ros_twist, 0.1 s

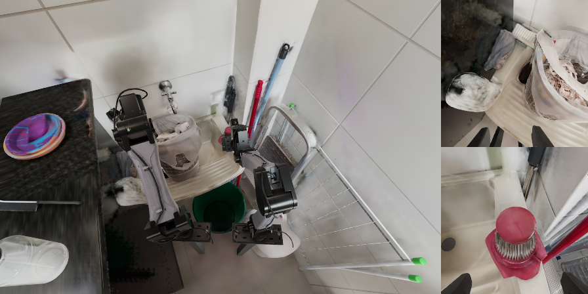R 418 -40 116, 77 18 -61, 23 -97 0, 82. L 217 298 362, 34 46 -82, 81 -58 1, 38. Camera -150 3 939, 53 1 -85, 3 -100 0

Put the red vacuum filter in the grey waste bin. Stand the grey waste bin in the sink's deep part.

right_twist: {linear: {x: 0.000, y: 0.000, z: 0.000}, angular: {x: 0.00, y: 0.00, z: 0.00}}
right_gripper: {position: 0.081}
left_twist: {linear: {x: 0.086, y: -0.005, z: -0.093}, angular: {x: -0.06, y: 0.27, z: 0.09}}
left_gripper: {position: 0.038}
